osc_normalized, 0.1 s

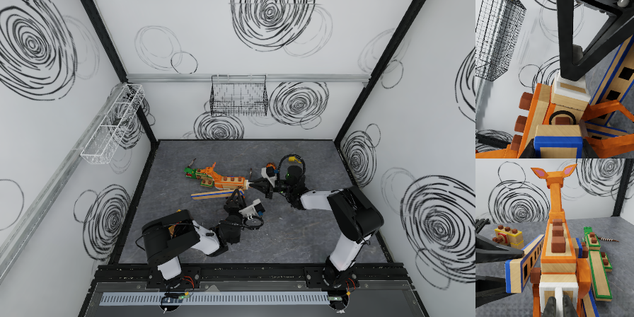R 326 -3 164, 13 99 -9, 99 -14 0, 5. L 282 54 155, 99 -13 -1, -6 -39 -92, 32. Camera -126 65 886, 64 -1 -77, 0 -100 1

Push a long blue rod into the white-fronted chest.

[0.000, 0.000, 0.000, 0.000, 0.000, 0.000, 1.00, 0.000, 0.000, 0.000, 0.000, 0.000, 0.000, 0.60]
